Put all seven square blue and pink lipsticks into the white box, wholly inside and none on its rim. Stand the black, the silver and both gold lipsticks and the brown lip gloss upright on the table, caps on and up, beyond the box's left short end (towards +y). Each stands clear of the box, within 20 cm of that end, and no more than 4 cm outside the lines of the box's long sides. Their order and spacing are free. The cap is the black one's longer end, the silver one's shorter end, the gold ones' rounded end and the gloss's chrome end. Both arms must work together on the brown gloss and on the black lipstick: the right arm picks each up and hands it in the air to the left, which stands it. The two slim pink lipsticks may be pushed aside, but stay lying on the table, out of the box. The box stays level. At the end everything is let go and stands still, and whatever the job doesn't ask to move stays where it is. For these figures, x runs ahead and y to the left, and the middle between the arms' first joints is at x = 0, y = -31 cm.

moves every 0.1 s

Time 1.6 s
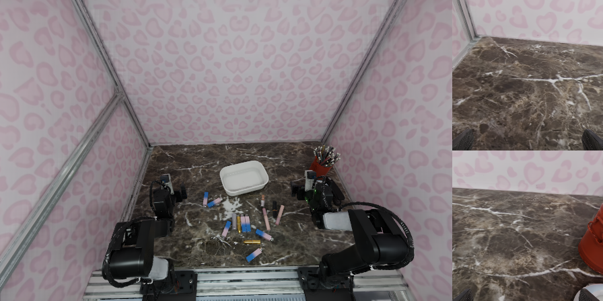C549 R591699375494539592600496508094 L432695369490533594599495513094

L511508496491502498495
L521517491482504495495
L537537468459504493490
L546556446440503492490
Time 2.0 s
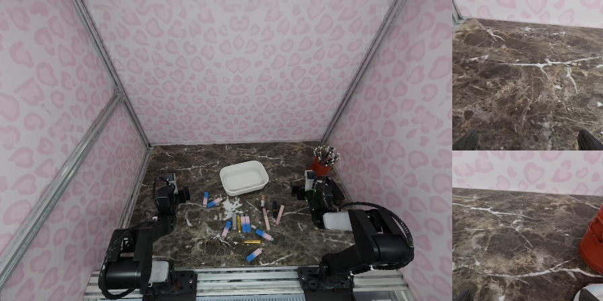C549 R591699375494539592600496508094 L440698367497550587599493507084

L556547452440504496490
L559536461445506501490
L562521479457508504490
L558510493468507506490
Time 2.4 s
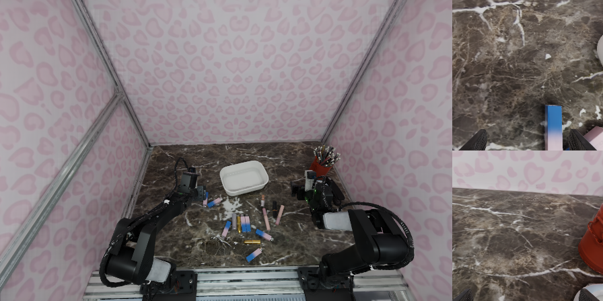C549 R591699375494539592600496508094 L464703365508581558600492497069

L535520491477503506490
L515530487483500506490
L497528483488497505490
L493518488492497504490
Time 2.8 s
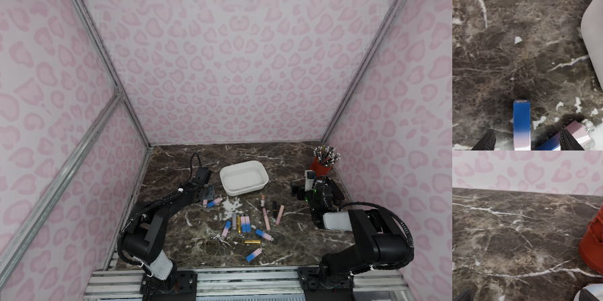C549 R591699375494539592600496508094 L472708364508589545600495493054

L493509492496497503490
L493507493497497503490
L494507494497497502490
L494506494497498502490
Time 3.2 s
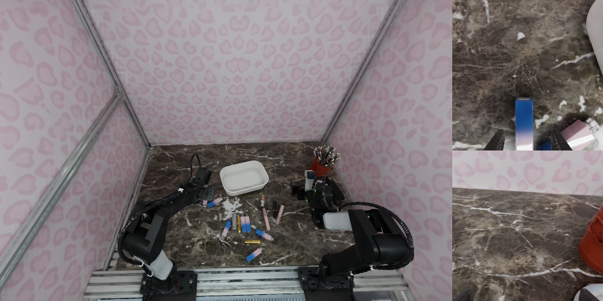C549 R591699375494539592600496508094 L472709364507589544600495494039

L495506495497498502490
L496505495497499502494
L498504497
L499502498
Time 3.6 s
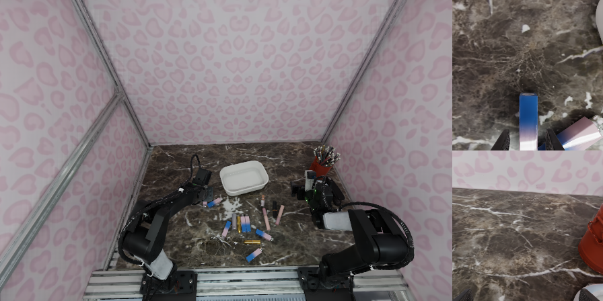C549 R591699375494539592600496508094 L471710362505591542600497496031

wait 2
L501499502
L501499502
L501499502
L501498502
L501498502
L501498502
L501498502
L501503501500500500500
L501508501498500501500
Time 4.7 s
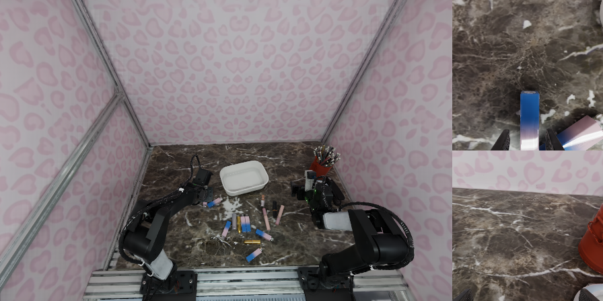C549 R591699375494539592600496508094 L470711362504591541600497496031

L501512501497500501500
L501513501497500501500
L501510502498500501500
L502509503498500501500
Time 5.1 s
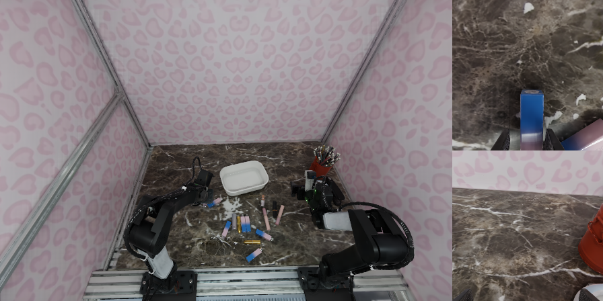C549 R591699375494539592600496508094 L470716361502593536600499496031

L502507504
L502507503499500500500
L501506502
L502505503499500500500
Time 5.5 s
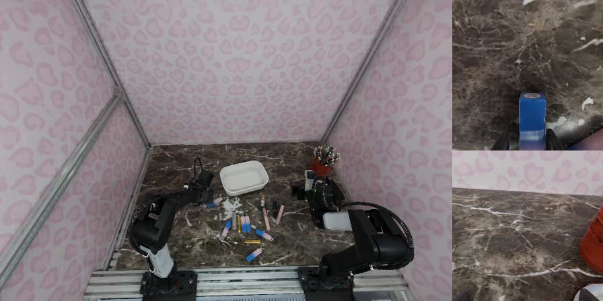C549 R591699375494539592600496508094 L470719361501594534600500496031

L502502503
L502500503
L501499502
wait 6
R490505488495495499495 L500500500500500500495
